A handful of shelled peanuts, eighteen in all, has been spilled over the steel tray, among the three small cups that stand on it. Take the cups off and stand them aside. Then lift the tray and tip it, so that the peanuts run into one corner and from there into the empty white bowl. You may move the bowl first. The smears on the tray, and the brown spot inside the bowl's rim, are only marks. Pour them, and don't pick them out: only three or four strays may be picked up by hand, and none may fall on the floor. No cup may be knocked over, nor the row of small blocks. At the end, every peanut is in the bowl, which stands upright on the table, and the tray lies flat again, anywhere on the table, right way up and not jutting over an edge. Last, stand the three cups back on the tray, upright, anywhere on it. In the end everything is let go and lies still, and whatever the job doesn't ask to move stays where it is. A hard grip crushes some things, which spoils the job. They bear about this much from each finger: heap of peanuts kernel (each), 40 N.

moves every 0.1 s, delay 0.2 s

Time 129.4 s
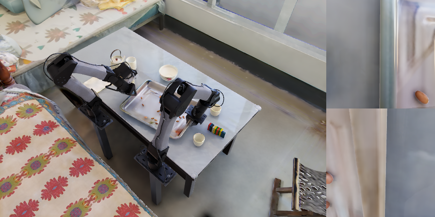C550 R537777451470595507579529446016 L462774505545586525580473446017

R501500499499500499490 L499500501501500500491
R501500499499501499490 L499500502501499500491
R501484499 L500482502502500500491
R501468499501501499490 L500465503503500500491
R502454504507502498490 L503444510509501498491
R505443509513504495490 L507428517515502496491
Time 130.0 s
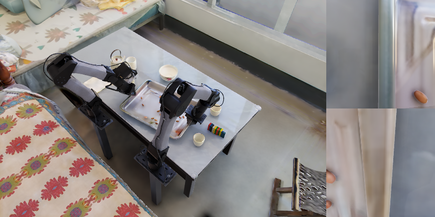C550 R537776451469595506579530447010 L461773505545586524580473447011

R505438514517505493490 L510420525519504494491
R504439517519505494490 L511419528521504494491
R503444524518506495490 L510423534520505494491
R502447530518506495490 L509427538520505494491
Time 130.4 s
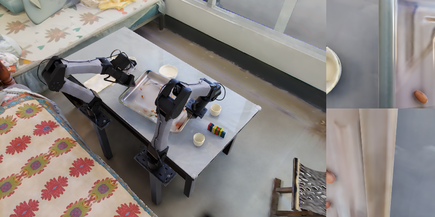C550 R537763455472594518580533450010 L462756509547582533579478443011

R501454533516506495490 L507437541518505494491
R502459534514506495490 L509446542516506494491
R504464532513506495490 L510453541514506494491
R505466535513506495490 L511454543514506494491
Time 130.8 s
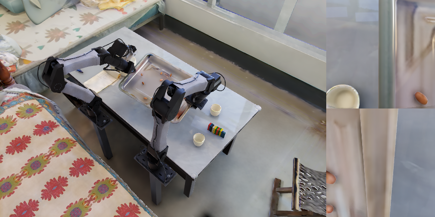C550 R537752464475591532579538452010 L464738519551575543576485437011

R506467540514506495490 L511454546515505494491
R507467544514505495490 L512452548516505493491
R508470548515505496490 L511452550517504494491
R507473550515504496490 L510453550517504495491
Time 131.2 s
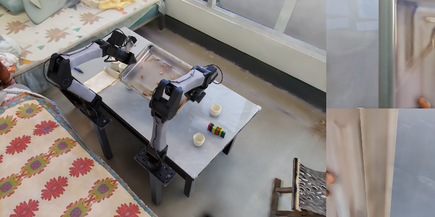C550 R535746472478590538577540451010 L465731530554572545573487433011

R507475551515504497490 L510454550517504495491
R508478539513504497490 L509460538515503495491
R508478541514504497490 L509458539515503495491
R507477544514504498490 L509456541516503496491
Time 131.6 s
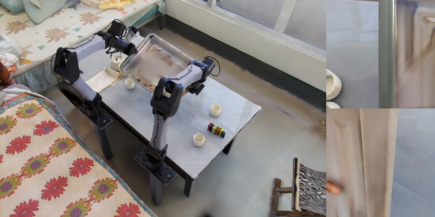C550 R535743484480587545577542452010 L466724542556568548571491430011

R507476552515504498490 L509452548517503496491
R508478543513503498490 L507458538515503496491
R507479543514503498490 L508457537515503497491
R507479545514504499490 L509454539516503497491
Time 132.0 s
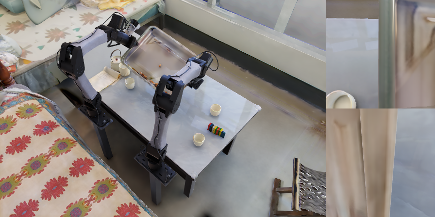C550 R535742495481584551575546453010 L467718553556565552570496429011

R508479553516504499490 L509450546517503498491
R507480543513503499490 L507457535515502497491
R506482543514503500490 L506456533515502498491
R507482545514503501490 L507453533516502499491
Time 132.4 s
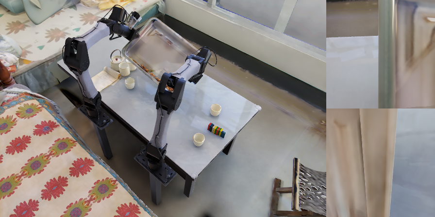C550 R535741506480579558574551456010 L468712563556561556569503427011

R507482554517503502490 L510446539518503500491
R507484558518503503490 L510443538520502502491
R506486557519502504490 L510443535520502503491
R507486555518502505490 L511443531520502503491
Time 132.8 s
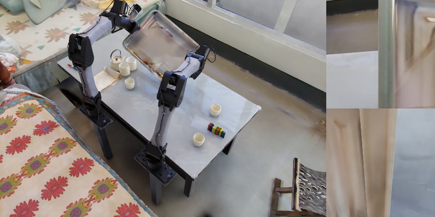C550 R535741518479573564572557459010 L470705573555558560568511427011

R507486555519502505490 L512444528520502503491
R508486555519503505490 L512444527521502503491
R510487551519503505490 L512447523520502503491
R511485549519504503490 L512450521520503502491
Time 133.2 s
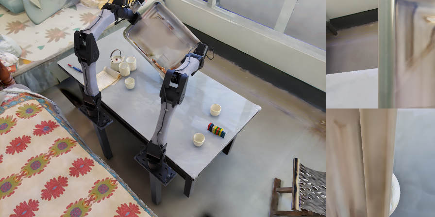C550 R534742533474563573567566467010 L472695583551554567567525430011

R511484545518504501490 L511454518520503500491
R511482541517505500490 L510458515519504499491
R513480534516505499490 L510460512517505498491
R514477530516507497490 L509461511517506496491
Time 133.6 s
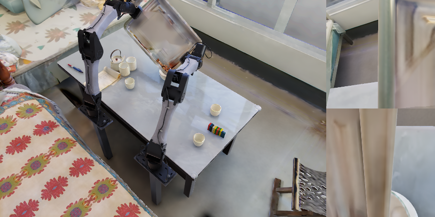C550 R532745545470553579563573475010 L473689590547549573565536433011

R514476527516507496490 L508463510517507495491
R515475526515507496490 L508465508516507494491
R515476524514507495490 L508468507515507494491
R514477522513507495490 L507470507514507494491
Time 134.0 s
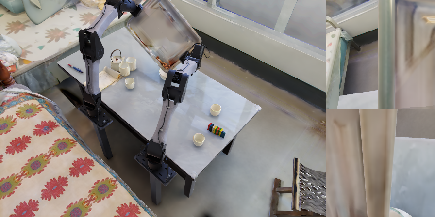C550 R532746551470547583562576479010 L474686592548544576564542435011

R514476521513507495490 L507470506514507494491
R515475521513507495490 L507469505515507494491
R516475520513507495490 L508469504515507494491
R515474517512506495490 L507468502514507494491
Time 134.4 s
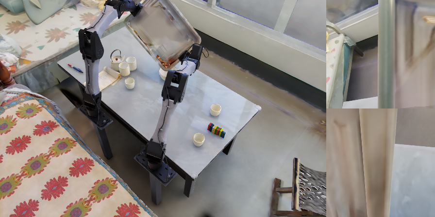C550 R531747555472544585562576481010 L474686594549541577563544436011

R515471514512506496490 L507466500513506494491
R515470513511506496490 L507464498512506494491
R515470512511505496490 L507465498512506495491
R514471511510505496490 L507466498512505495491
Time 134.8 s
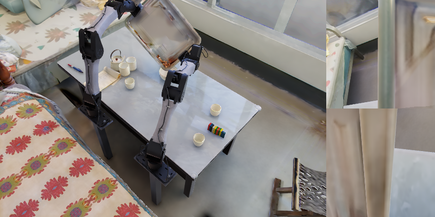C550 R532748557474543586563576482010 L474686596551539577563544436011

R514472511510505496490 L506468498511505495491
R512476509509504497490 L505471497510504496491
R508481506507503499490 L503476496508503497491
R504487504505501500490 L501482496506502499491
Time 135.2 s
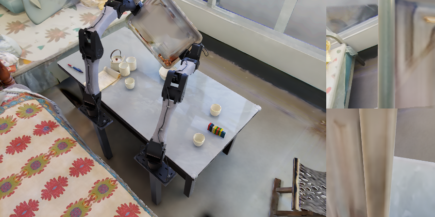C550 R534744558477540589565574484010 L475683596554534577563545436011

R501491502 L499486496504500500491
R500494501 L498490496
R500497500 L498494497
L497498499
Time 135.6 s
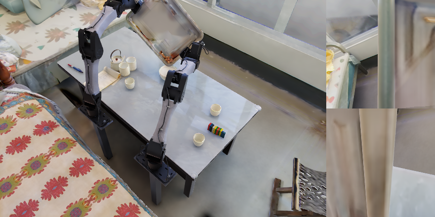C550 R535741560479536591566574486010 L476679596556529577562547437011

R500501498 L498500500
R500502498 L498501500
R500503498 L498501500
R500503498 L498501500
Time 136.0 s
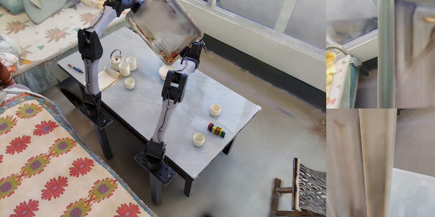C550 R535740560479535591566574487010 L476678596556528578562548438011

R500502498 L498501501
R500502498 L498502501
R501502498 L498502501
R501503498 L499503501
R501503498 L499503501
R501503499 L499503501
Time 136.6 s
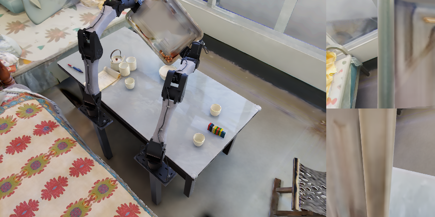C550 R534740560479535591566574487010 L475677595556528578562548438011

R501503498 L499503501
R501503499 L499502501
R501502499 L499502501
R501502499 L500502500
R501502499 L500503500
R501502499 L499502501
R501502499 L499502501
R501502499 L499502501
R501502499
hold
R501502499
hold
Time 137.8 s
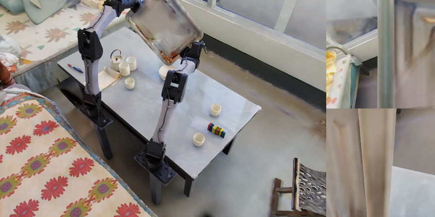C550 R534740560478535591565575487010 L475678595556528578562548438011

hold
hold
R502499500
hold
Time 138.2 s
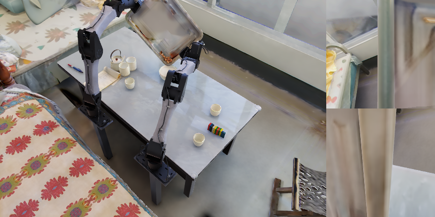C550 R534741560478535591565575487010 L475678595556529578562548438011

R502499500
R502499500
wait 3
R501498498505500499490 L499494486505500499491
R500497495509500499490 L497488473509499499491
R500495495509500499490 L496486474509499499490
R503481496514501497490 L496473467514500497490
R509470497519503495490 L497464462519500495490
R509470497517503494490 L496467465518500495491
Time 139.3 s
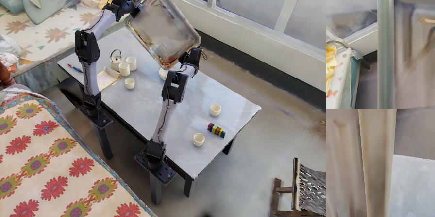C550 R531748558473533591562578490010 L474682590553530579562550439011

R508472497518503495490 L497469463519500496491
R509475497519504495490 L497473463520499496491
R508479496516504496490 L497479469517499497491
R507479496516504496490 L496479467517498497491
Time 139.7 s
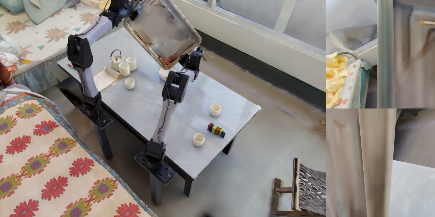C550 R531746557472521594563578502010 L473678578554518582563556446011

R507478496517504496490 L496479464519498498491
R506482496515503497490 L496484468516498498491
R502482496515503496490 L491488468516497497491
R500484497515502495490 L486493468516497496491
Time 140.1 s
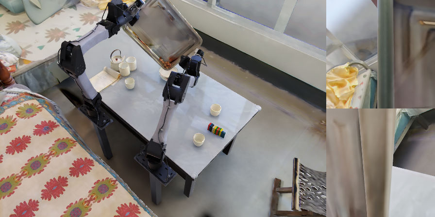C550 R532745554471508595565575513010 L473675566554506584564562454011

R499489497512502496490 L486498473514496496491
R497490497512501495490 L482502474513496496491
R496492496512502494490 L480507474513496495491
R495497497510501495490 L481510479511496496491
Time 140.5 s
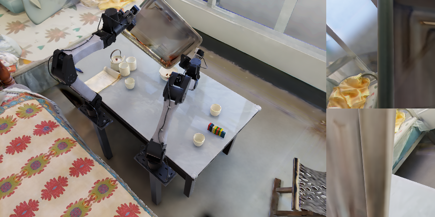C550 R532740552471497596568569523010 L469672555554491584568564463011

R494498497510501495490 L481512480511495496491
R494498497509501495490 L482512482510496496491
R493500496509501496490 L482514482509496496491
R494501498506501497490 L486510489507495497491
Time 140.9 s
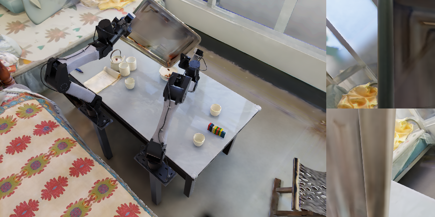C550 R531737550470488595573561531010 L463674545552478582572562471011

R495502499506501498490 L490509491506495499491
R496504499505501499490 L492509492506495499491
R496506499505501499490 L492510493505495500491
R496506499504501500490 L493510494505495500491
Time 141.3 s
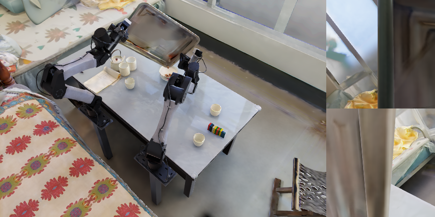C550 R530735549469483593575556535010 L459676539551470580575561475011

R496506499504501500490 L493508496504495500491
R496506499504501500490 L493508497504495500491
R496506499503501500490 L494508497503495500491
R496507499503501500490 L494509497503495500491
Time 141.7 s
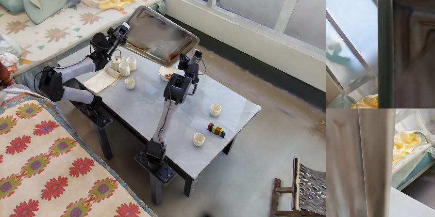C550 R530734548468479593576553538010 L458677535550465579576561478011

R496506500 L494508498503495500491
R496507501 L495507501502495501491
R496508502 L496507504501495501491
R496509502 L496507506500495501491
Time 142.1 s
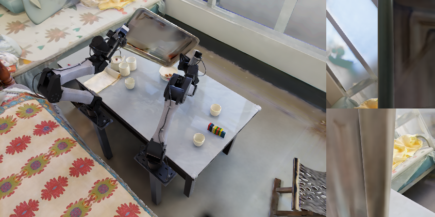C550 R530734547468476592576551540010 L457678533550462578577561480011

R496509502 L496507506500495501491
R496509502 L496507506500495501491
R496507503 L497506505500495501491
R497503503 L497503505500495500491
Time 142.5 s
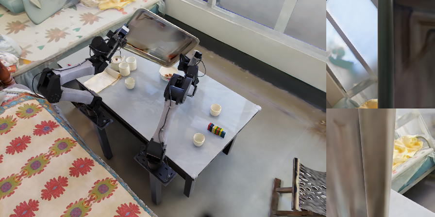C550 R530734547468476592576551540010 L458678532550462578577561480011

R498501502 L497502505500496500491
R500499502 L498502504
R501499501 L498503503
R502498501 L499503503
